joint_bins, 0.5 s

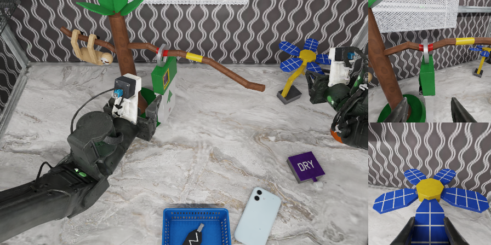R joints -12 110 62 34 -22 -5, 544 -356 170, 96 18 -23, 18 -98 -1, 36. L joints -32 85 40 43 -10 0, 400 85 239, 93 -37 -6, -38 -93 -2, 55. Camera 0 4 714, 57 0 -82, 0 -100 1

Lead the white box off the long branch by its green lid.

128 128 128 128 128 128 0 133 158 156 129 131 123 152
